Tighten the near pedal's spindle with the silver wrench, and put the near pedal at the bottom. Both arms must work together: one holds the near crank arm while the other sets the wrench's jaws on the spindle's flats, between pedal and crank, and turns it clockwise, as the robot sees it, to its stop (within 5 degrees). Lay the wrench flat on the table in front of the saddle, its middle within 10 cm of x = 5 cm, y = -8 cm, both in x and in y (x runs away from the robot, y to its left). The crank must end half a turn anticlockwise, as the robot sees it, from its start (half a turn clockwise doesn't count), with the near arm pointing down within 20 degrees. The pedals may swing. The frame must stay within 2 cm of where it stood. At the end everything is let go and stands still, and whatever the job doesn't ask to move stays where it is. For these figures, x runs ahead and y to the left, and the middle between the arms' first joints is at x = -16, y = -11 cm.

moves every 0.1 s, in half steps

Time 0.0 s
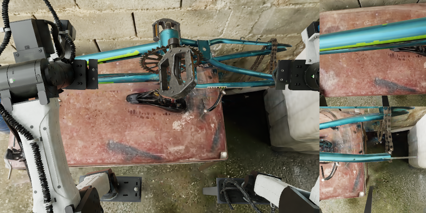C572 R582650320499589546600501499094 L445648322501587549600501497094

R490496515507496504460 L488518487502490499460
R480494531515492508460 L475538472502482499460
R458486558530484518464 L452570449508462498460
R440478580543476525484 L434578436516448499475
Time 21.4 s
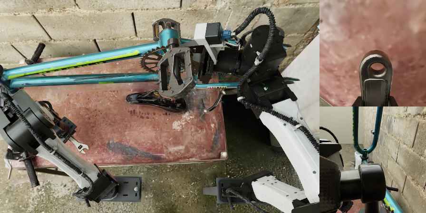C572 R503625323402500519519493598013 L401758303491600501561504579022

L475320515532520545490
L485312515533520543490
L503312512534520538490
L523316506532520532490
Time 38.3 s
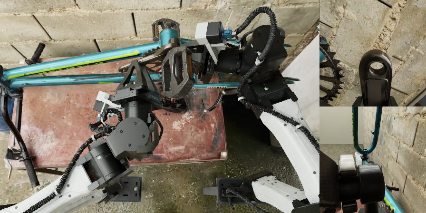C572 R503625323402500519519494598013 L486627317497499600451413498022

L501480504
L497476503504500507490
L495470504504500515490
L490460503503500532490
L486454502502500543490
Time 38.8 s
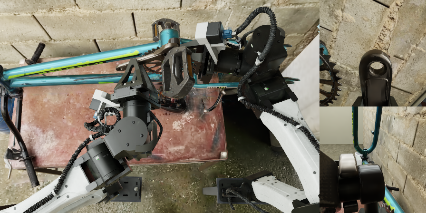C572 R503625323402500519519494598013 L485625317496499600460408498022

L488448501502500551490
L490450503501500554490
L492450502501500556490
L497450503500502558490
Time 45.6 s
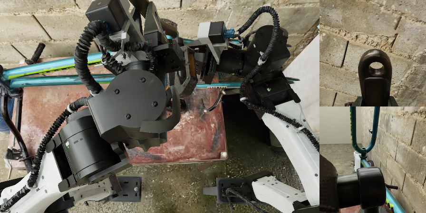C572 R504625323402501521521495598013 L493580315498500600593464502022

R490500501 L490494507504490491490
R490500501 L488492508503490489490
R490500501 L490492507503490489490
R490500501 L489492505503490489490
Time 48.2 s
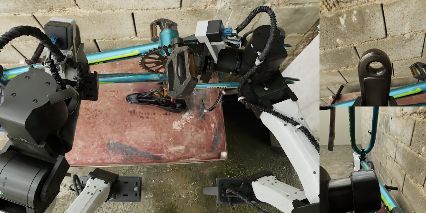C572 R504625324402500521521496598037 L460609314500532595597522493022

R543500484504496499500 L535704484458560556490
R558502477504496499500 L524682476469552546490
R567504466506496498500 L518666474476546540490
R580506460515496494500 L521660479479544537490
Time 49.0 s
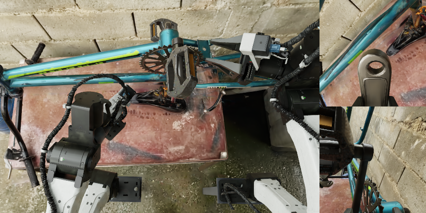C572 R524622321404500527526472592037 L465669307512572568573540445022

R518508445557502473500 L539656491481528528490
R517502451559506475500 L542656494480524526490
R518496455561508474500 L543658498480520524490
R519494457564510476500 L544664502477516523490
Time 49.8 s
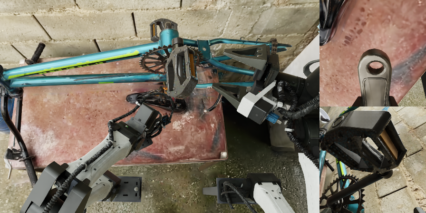C572 R527616306406501534515412545080 L480729300501596527543524413022

R494502464559518475517 L570658505474512503490
R490504463559518475509 L580658502471512500490
R491510469557520475500 L592652509470512496490
R497518482544520479500 L592628509474510491490
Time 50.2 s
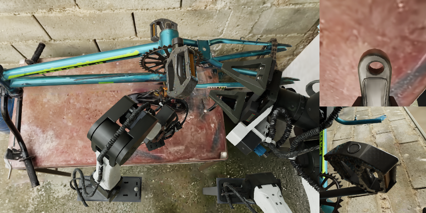C572 R525612299407498537508401513093 L488754300495599510536512408022

R500524492534520482500 L576610497474508491490
R505528505515518487500 L541578482479506493490
R505532511502514491500 L512564470483504499490
R507536517492512494500 L493544462484502502490
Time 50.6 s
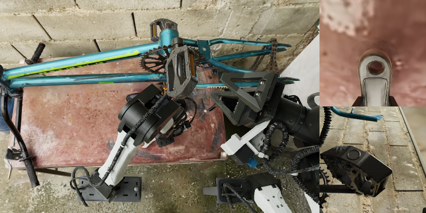C572 R524610295409495541503400492093 L499769305500600506534505406022

R506536513488510495500 L490532463486502502490
R505534511489506497500 L493520467488502501490
R505534509487506498500 L490516465488502501490
R504528505489504499500 L490514465488502501490
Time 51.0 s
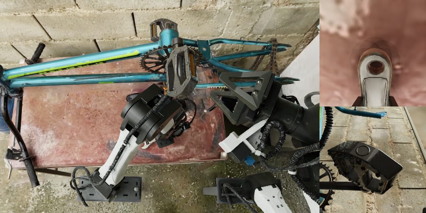C572 R524613297410497544501400495093 L499771304499600505534505406022

R504514501494504500500 L490514465488502501490
R502506499 L490514465488502501490
L490514465488502501490
L491512467488502501490
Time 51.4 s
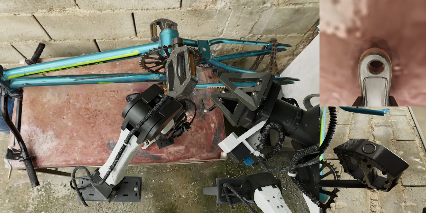C572 R525614296411498545501400497093 L499772304499600504533504406022

L489510468488500501490
L490506474490500501490
L491502477490500503490
L491502477492500502490
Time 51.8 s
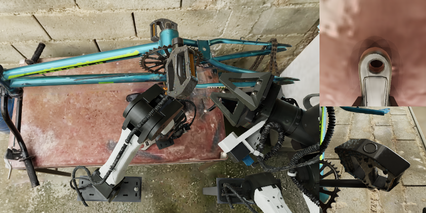C572 R525614297411498545500400497093 L499773303500600503533503406022

R494492502500498494500 L492502479492500502529
R489486505500498485500 L493502481492500502529
R480474510501500475500 L491500492497500503524
R475464513505502467500 L492496500
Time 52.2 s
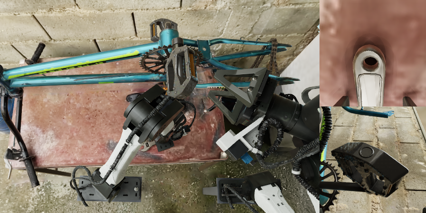C572 R522612297410504543494400497093 L499773300501600499533499406049

R473468516506504463500 L488470501
R476480519503506460500 L486444502
R474496524502506464500 L462404505501494504500
R470508527501506468500 L446372515504488501500
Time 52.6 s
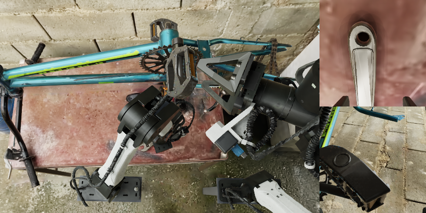C572 R516607300412518543478403496093 L496766298500600498534498406049

R466518528501506475500 L402382515504476501500
R463514529503506480500 L367408507501470504500
R470504527506506486500 L341434491498468507500
R479492521508506491500 L340442487496470507500
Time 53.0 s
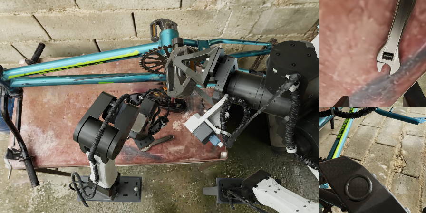C572 R509613304415531543466406500093 L476752299501600499555499416049

R491478513510504497500 L347440496499472504500
R496476507510502499500 L351438501501474504500
R499478504508500500495 L348438493501476504500
R498478501509498502495 L348440485497480505500
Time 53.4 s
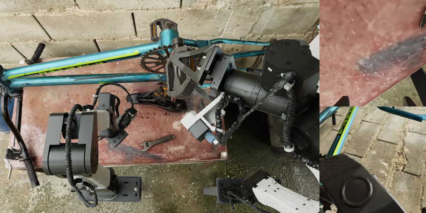C572 R508613305417532545464407500090 L451744299501600501574500433049

R498482501507498502490 L366446484497486503500
R500486500507498502490 L385448491497490503500
R502492499507498502490 L413454502499498504500
R504496501507498502490 L432458503501500504500
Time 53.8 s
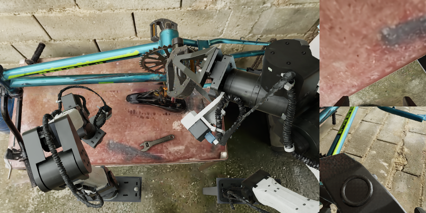C572 R508613305417532545464407499076 L434739298502600499583498444049

R504502501505498503490 L457468502501506504500
R504506499505498503490 L473474501502506506500
R504506499505498503490 L483478505502508506500
R502506499502498501490 L483478507504506505500
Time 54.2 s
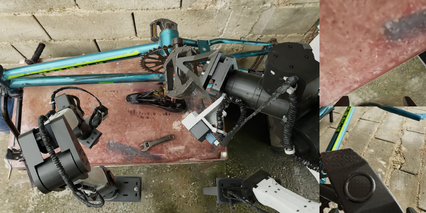C572 R509613305416529546465406497061 L432738297503600497582496443049

R500508500500496500490 L482478509504506507500
R500506500500496500490 L482478509504504507500
R500506500500496500490 L482482509504504507500
R500506500500496500490 L487488506
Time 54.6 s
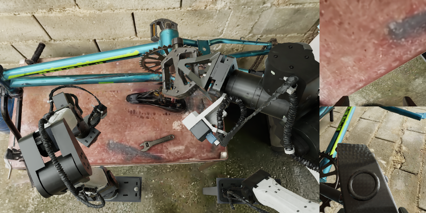C572 R509613306417530547465406497048 L431736298501600500581499442049

R498504499500496500490 L491496498
R496500495501496502490 L495498497
R496496495501496502490
R497496497501498502490
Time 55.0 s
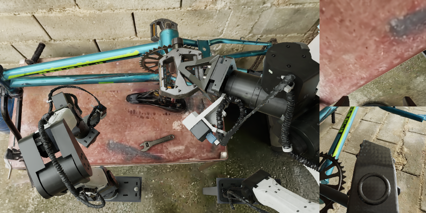C572 R509615306416530546465407497032 L430735297500600499581499441049

R499492496502498501490
R499494498501500502490
R499494498501500502495
R499494498501500502495
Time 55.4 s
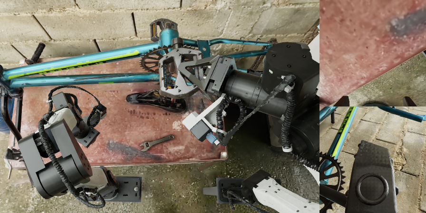C572 R509615306416530545465406497031 L430735297500600499581500441049

R499494498501500502495
R499496498501500502505
R499494498
R499496498
R501496498
R502496499
R502496499
R499496498
R499496498
R502496499
R502496499
R499496498
R499496498
R485496498
R468496499
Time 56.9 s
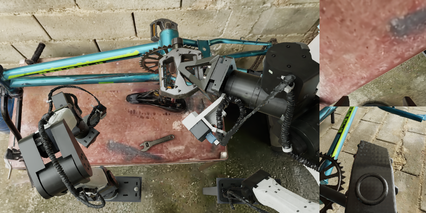C572 R509615306416530546465406497031 L430735298500600499581500441049

R437502497
R410508497
R389526496
R378540495499498504500
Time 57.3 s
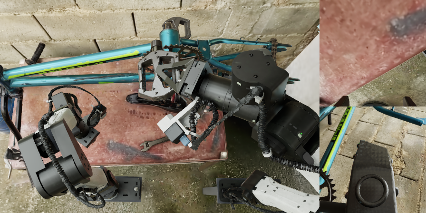C572 R496616305417529547466406497030 L430735298500600499581500441049

R379560497
R382576496
R393594497
R399608497
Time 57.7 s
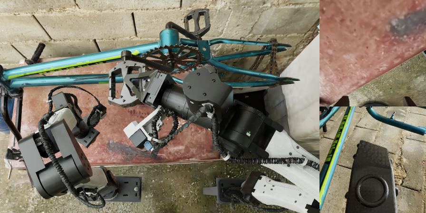C572 R480626304415526547470405497030 L430735298500600499581500441049

R415626499501498496500
R425638499500498494500
R444650499502498493500
R461662501501498489500
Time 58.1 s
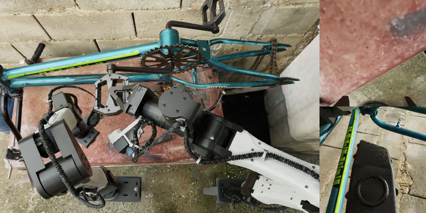C572 R471639304414521546474403497030 L430735298500600499581500441049

R482670501502498485500
R501678502501498481500
R524680504500500479500
R543680504500500479500
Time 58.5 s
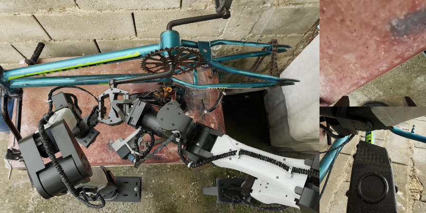C572 R468659303412518545477403496030 L430735298500600499581500441049

R565664509501502481500
R579640515499504488500
R589602514
R585568507499498511500
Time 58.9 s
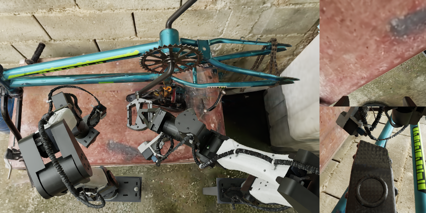C572 R484688306417530548465406497030 L430735298500600499581500441049

R587544500500494515500
R595540498501492512500
R593526496500494508500
R584514495500494508500
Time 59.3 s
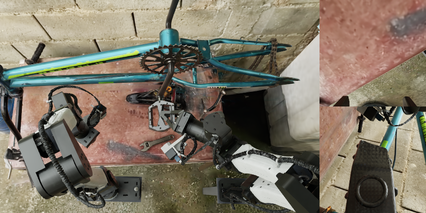C572 R499695307416526548469405498030 L430735298500600499581500441049

R565504494499494504500
R548500495499492504500
R523496491499492504500
R506496492499492504500
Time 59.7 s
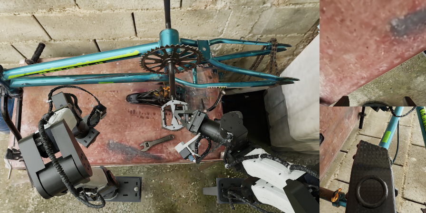C572 R510696307416525548471404498030 L430735298500600499581500441049

R495496491501492502535
R493496491501492502535
R496498495500496500521
R498506499
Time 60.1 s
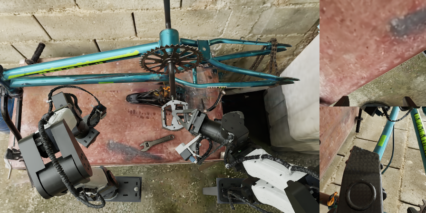C572 R509694306414523545473404496064 L430735298500600499581500441049

R501506502
R501508502
R501508502
R501506502
R512504505
R523500508
R544494508
R558486506
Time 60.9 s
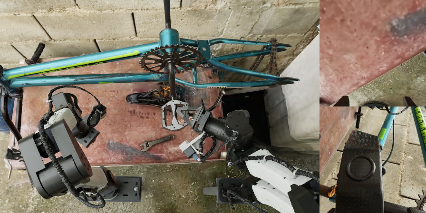C572 R514692309415522548473404496064 L430735298500600499581500441049

R563488503499494496500
R557494496495490495500
R539502491493488496500
R523500487493486498500
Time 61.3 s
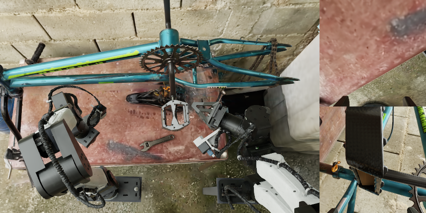C572 R524690311417522551473404497064 L430735298499600499581500441049

R506500486495486497500
R499500488498490499500
R495496491499492498500
R496496495
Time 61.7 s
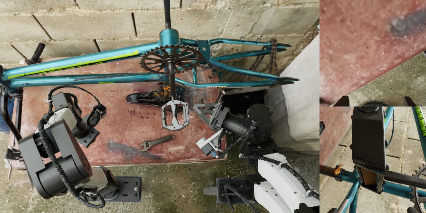C572 R525691310415523547473404497064 L430735298499600499581500441049

R497498497
hold
hold
hold
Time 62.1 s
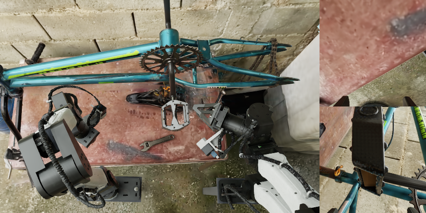C572 R524690309414523545472404497064 L430735298499600499581500441049

hold
hold
hold
hold
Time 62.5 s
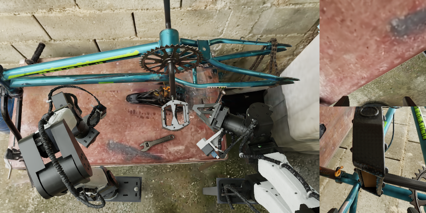C572 R524691309414523545472404497064 L430735298499600499581500441049

hold
hold
hold
hold
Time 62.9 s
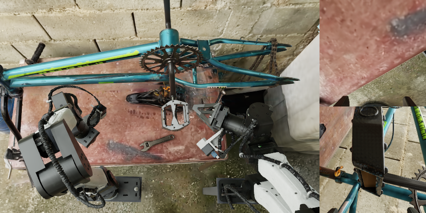C572 R524690309414523545472404497064 L430735298499600499581500441049

hold
hold
hold
hold
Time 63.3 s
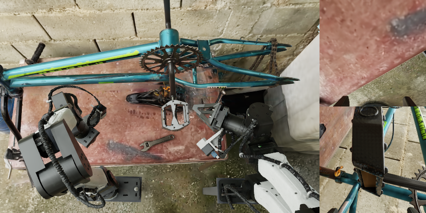C572 R524690309414523545472404497064 L430735298499600499581500441049

hold
hold
hold
hold
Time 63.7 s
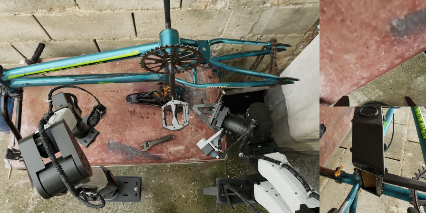C572 R524690309414523545472404497064 L430735298499600499581500441049

done
